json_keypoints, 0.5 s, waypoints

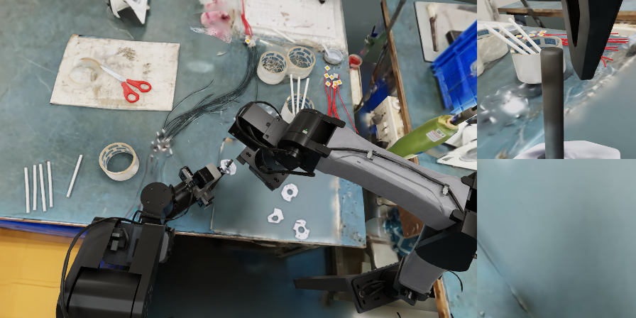R 333 -29 131, 24 2 -97, -78 -59 -20, 56. L 354 44 92, 39 -92 -5, -91 -37 -15, 7. Camera 128 152 744, 35 -22 -91, -26 -96 13
{"right": {"points": [304.0, -31.1, 247.7, 362.4, -6.9, 138.8, 302.8, -51.6, 123.5]}, "left": {"points": [308.2, 154.5, 98.4, 342.2, 39.0, 89.9, 366.6, 48.9, 94.0]}}

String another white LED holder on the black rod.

{"right": {"points": [226.1, -77.7, 229.1, 261.0, -23.4, 121.1, 240.5, -95.0, 105.3]}, "left": {"points": [308.2, 154.5, 98.4, 345.2, 40.2, 90.4, 363.5, 47.7, 93.5]}}
